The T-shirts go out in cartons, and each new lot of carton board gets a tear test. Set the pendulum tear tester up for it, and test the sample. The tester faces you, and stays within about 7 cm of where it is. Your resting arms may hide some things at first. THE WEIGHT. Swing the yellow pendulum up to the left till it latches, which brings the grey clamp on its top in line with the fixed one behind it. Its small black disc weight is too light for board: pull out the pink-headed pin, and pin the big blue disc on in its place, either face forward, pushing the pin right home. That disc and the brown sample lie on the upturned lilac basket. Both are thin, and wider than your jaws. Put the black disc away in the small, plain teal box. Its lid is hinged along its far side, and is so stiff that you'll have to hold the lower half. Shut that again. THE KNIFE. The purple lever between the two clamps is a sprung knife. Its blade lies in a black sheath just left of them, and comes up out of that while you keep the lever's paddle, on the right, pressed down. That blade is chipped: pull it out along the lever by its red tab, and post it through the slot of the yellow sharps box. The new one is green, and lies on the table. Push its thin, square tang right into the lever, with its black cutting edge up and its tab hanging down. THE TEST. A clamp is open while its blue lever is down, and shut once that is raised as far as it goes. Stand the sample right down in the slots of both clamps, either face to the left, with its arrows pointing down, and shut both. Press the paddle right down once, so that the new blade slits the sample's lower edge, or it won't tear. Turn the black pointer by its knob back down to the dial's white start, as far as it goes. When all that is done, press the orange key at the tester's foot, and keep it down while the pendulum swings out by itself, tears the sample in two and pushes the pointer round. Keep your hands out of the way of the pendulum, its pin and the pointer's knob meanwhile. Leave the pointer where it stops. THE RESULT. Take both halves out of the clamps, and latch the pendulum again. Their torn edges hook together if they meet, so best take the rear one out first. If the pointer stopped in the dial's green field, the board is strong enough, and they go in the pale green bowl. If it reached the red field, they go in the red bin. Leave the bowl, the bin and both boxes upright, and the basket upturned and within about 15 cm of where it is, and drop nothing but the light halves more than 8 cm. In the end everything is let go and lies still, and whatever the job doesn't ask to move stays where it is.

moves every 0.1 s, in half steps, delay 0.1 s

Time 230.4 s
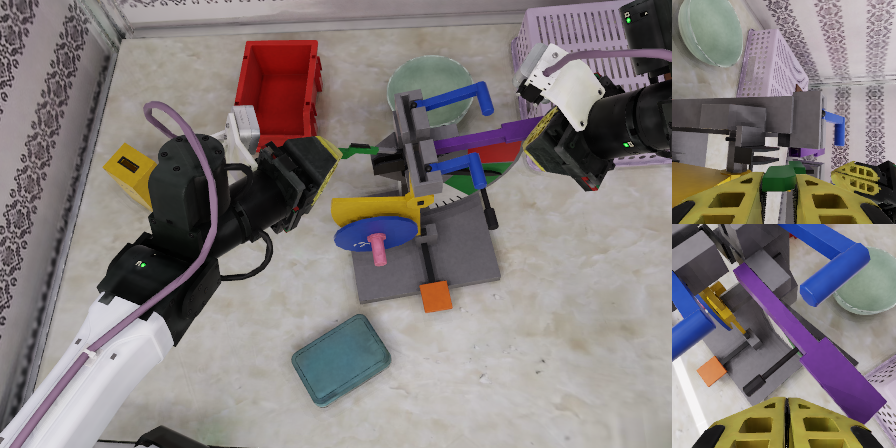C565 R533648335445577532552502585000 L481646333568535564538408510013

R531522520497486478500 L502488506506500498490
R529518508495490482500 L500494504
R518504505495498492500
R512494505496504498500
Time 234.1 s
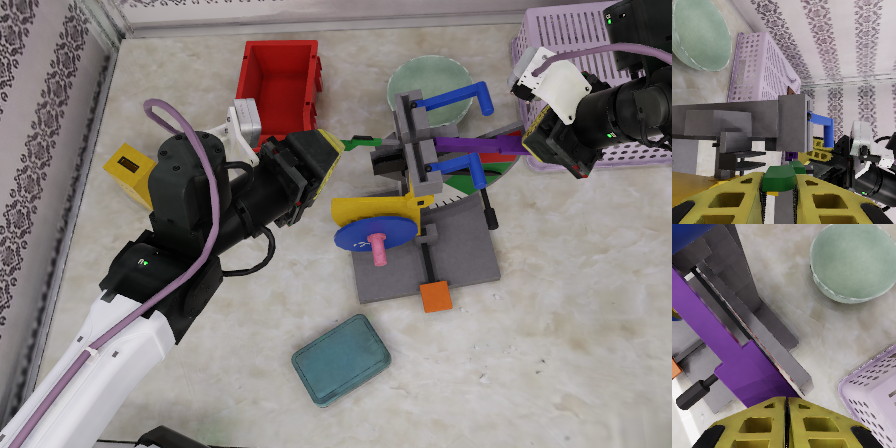C565 R536661345448579532553501585000 L482644334569532565537407506013

R506554466481498491500
R506554466481498491500
R508554465481498491500
R508554465481498491500
R506554466481498491500
R506554466481498491500
R506554466481498491500
R508554465483500491500
R506554466483498491500 L504498506502496500490
R508554465481500491500 L507494512504490498490
R508554465481500489500 L513498511506490498490
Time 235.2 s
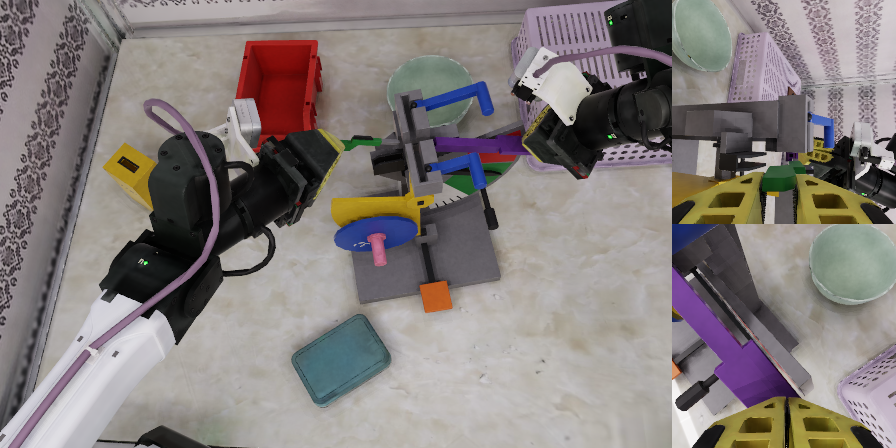C565 R536661345448579532553500585000 L482645334568532566537407507013

R508554465481500489500 L519496509506492496490
R508554465481500489500 L520496507508496495490
R508554465481500489500 L520500507508496495490
R508554465481500489500 L520502505506498498490
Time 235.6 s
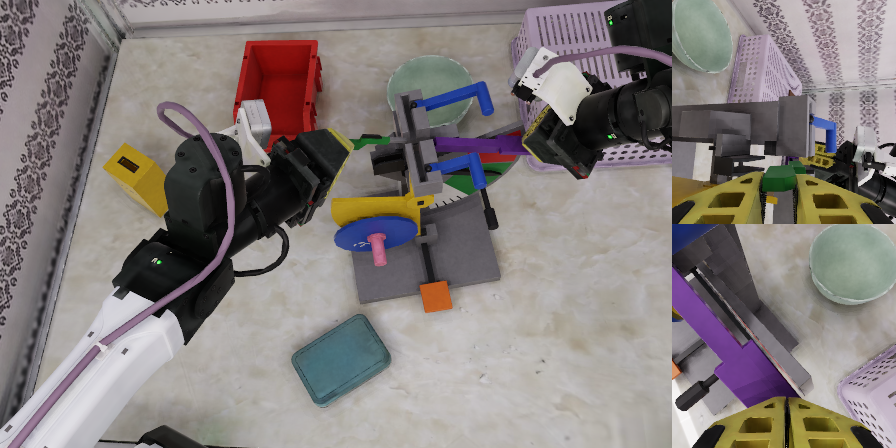C565 R536661345448579532553500585000 L485645335567532567537407508013

R508554465481500489500 L520506503
R508554465481500489500 L516508503
R508554465481500489500 L516508503
R508554465481500489500 L514506503
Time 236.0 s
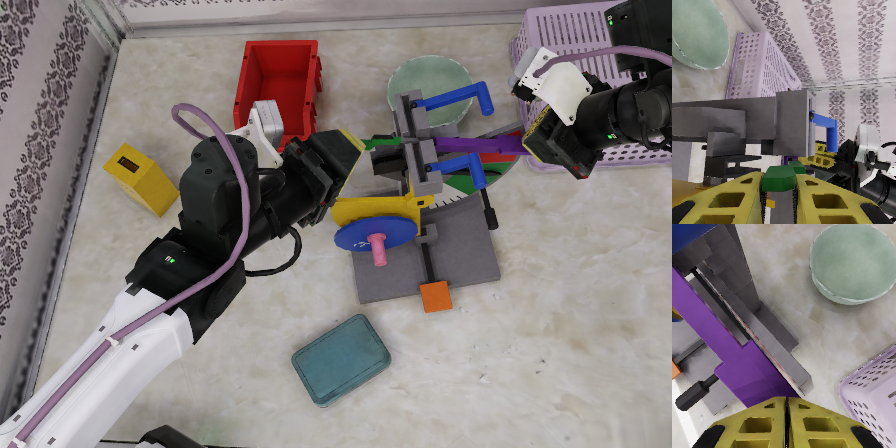C565 R536661345448579532553500585000 L488646335567532567537407508013

R508554465481500489500 L514508503
R508554465481500489500 L514510501504500498490
R508554465481500489500 L514514499502502500490
R508554465481500489500 L514516497
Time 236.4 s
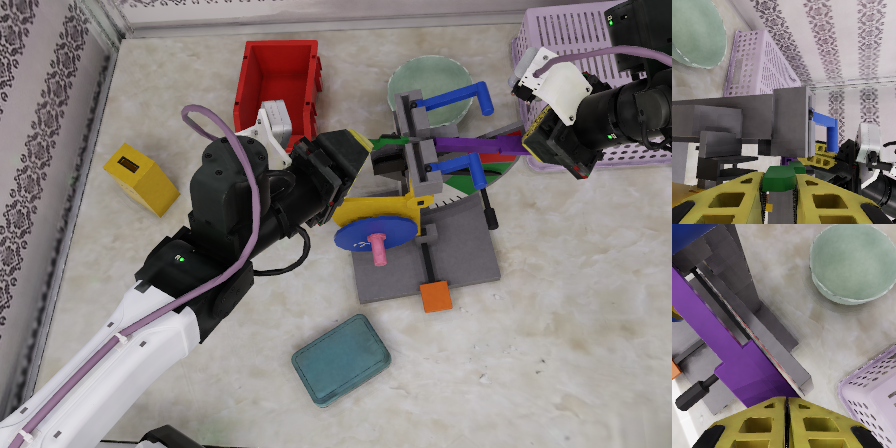C565 R536661345448579532553500585000 L490647335567532567537407507013

R508554465481500489500 L512514497
R508554465481500489500 L508510497
R508554465481500489500 L504508500
R508554465481500489500 L502508500
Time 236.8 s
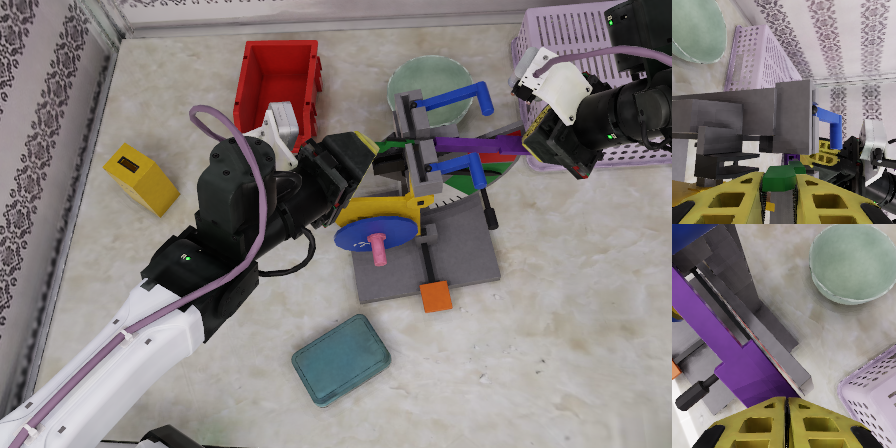C565 R536661345448579532553500585000 L491648335568532566537407507013

R508554465481500489500 L502508500
R508554465481500489500 L502508500
R508554465481498489500 L502510500
R508554465481500489500 L502508500
R508554465481500489500 L500504500
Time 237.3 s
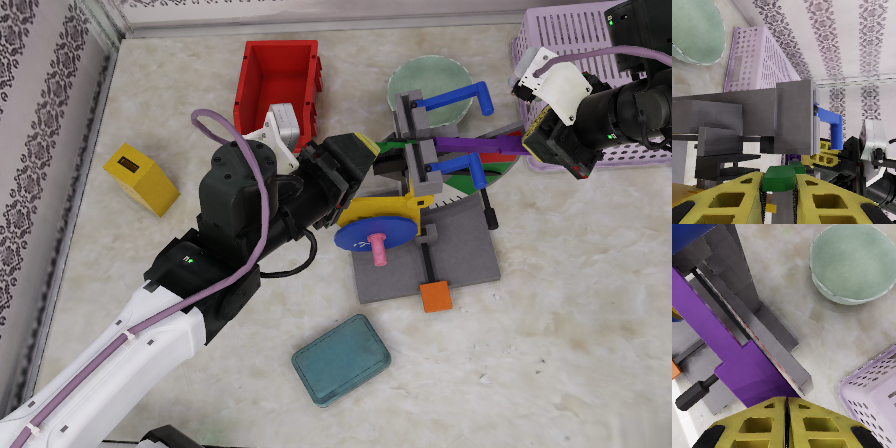C565 R536661345448579532553500585000 L491648335568531567537407506013

R508554465481500489500
R508554465481500489500
R508554465481498489500
R508554465481500489500
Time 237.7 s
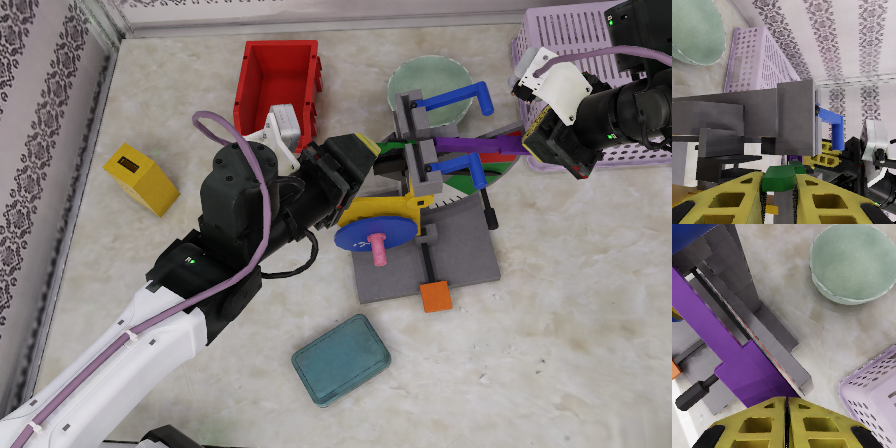C565 R536661345448579533553500585000 L492649335568531567537407506013

R508554465481500489500 L502500498498502500490
R508554465481500489500 L506500498
R508554465481500489500 L508500497498504498490
R508554465481500489500 L510500497
R508554465481500489500 L510502499
R508554465481500489500 L512502501
R508554465481500489500 L514500501
R508554465481500489500 L514502499
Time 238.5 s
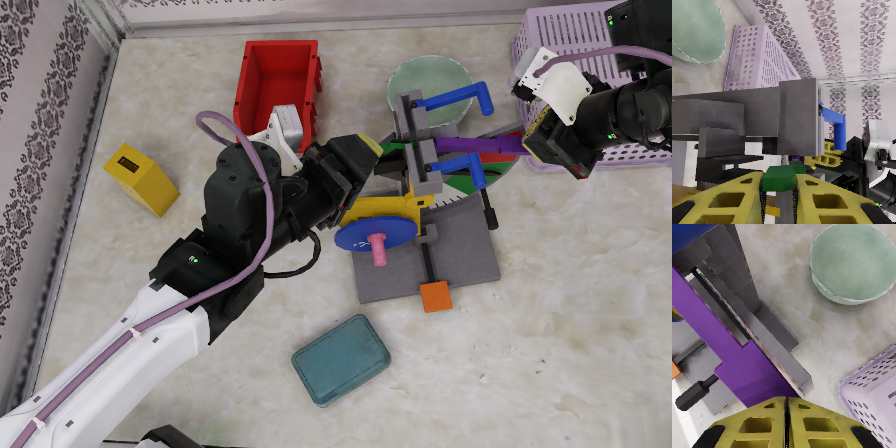C565 R536661345448579533553500585000 L492649335568531566536407506013

R508554465481500489500 L514506497498504500490
R508554465481500489500 L514508495
R508554465481500489500 L512506495
R508554465481500489500 L510506495
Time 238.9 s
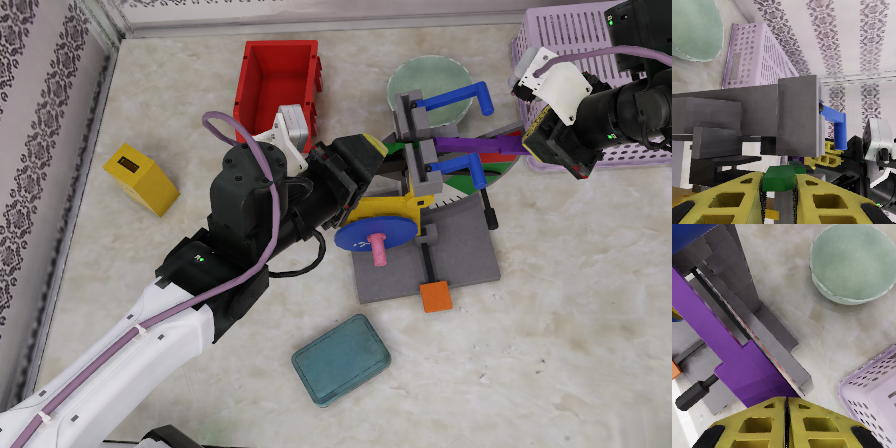C565 R536661345448579533553500585000 L494650335568531566536407506013

R508554465481500489500 L508506495
R508554465481500489500 L508506493
R508554465481500489500 L508506493
R508554465481500489500 L508504493
R508554465481500489500 L506504496
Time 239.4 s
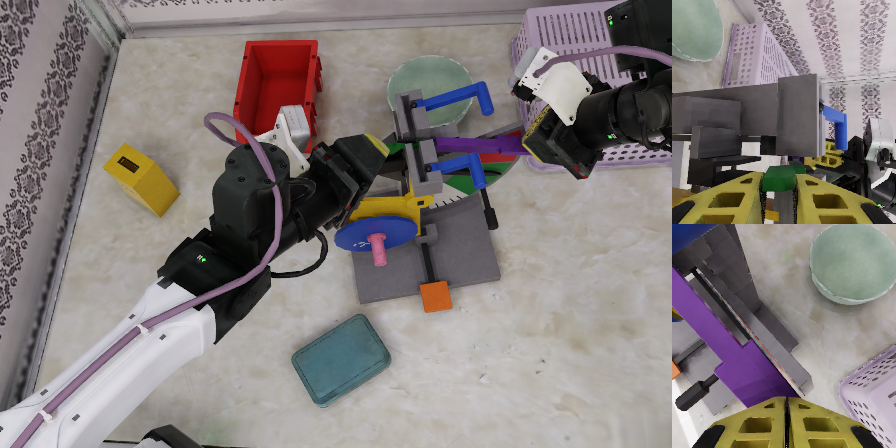C565 R536661345448579533553500585000 L494650335568531567536407506013

R508554465481498489500 L504504496
R508554465481500489500 L510508495496504502490
R508554465481500489500 L514512495494506502490
R508554465481500489500 L518514495494508502490
R508554465481500489500 L520516493494508502490
R508554465481500489500 L520516493492508503490
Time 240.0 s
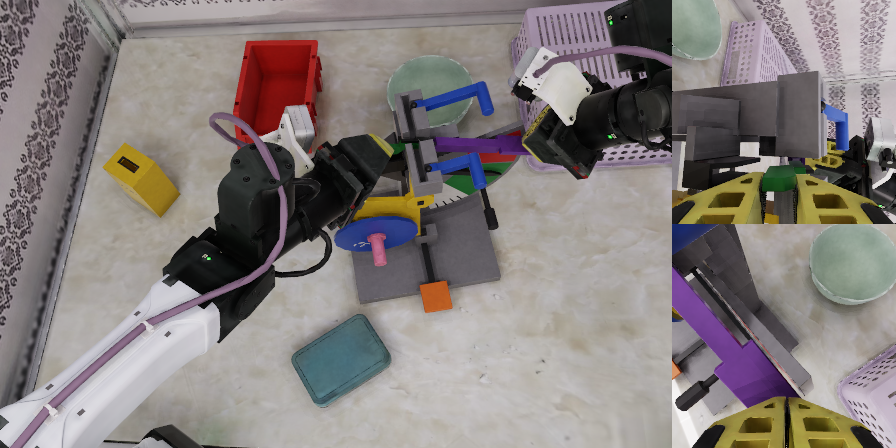C565 R536661345448579533553500585000 L495650336569530566536407506013

R508554465481500489500 L521518491492510505490
R508554465481500489500 L517516491490512505490
R508554465481500489500 L514514493490514505490
R508554465481500489500 L512514493488516505490
